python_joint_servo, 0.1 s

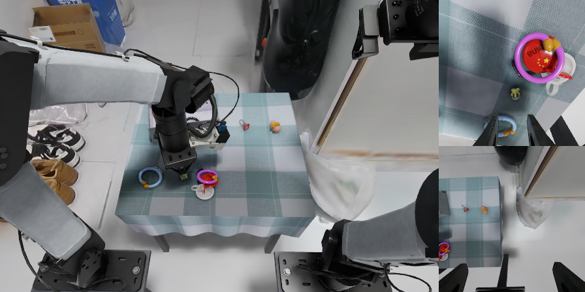R joints -14 77 99 -85 -5 -12, 271 -283 321, 45 -2 -89, -1 -100 1, 92. L joints -35 94 57 -54 0 36, 221 78 58, 0 1 -100, -94 -34 0, 33. Camera -107 -19 571, 60 1 -80, 1 -100 0
right.servo_j([-0.241, 1.348, 1.721, -1.482, -0.093, -0.212])
right.gripper.move(0.092)
left.servo_j([-0.603, 1.640, 1.002, -0.939, -0.004, 0.621])
left.gripper.move(0.033)

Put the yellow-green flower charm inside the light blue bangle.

left.servo_j([-0.607, 1.643, 0.995, -0.936, -0.008, 0.616])
left.gripper.move(0.032)
